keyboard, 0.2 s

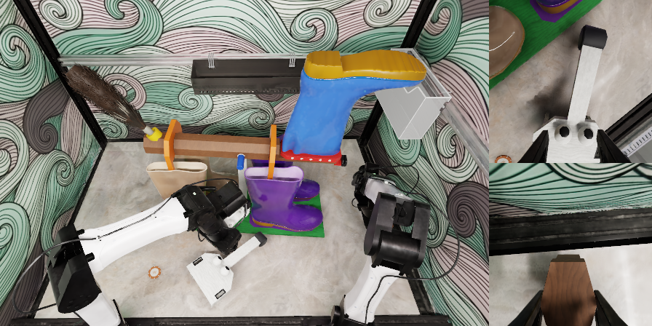R 433 845 441, 50 86 -6, -8 -3 -100, 49. L -59 743 331, 22 97 8, 75 -11 -65, 48. Camera 888, -1 77 64, 100 1 0

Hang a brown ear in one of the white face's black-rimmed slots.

R> a20 r1 s19 i1 q7 l2 x5 L> a1 r10 s4 k4 q5 l1
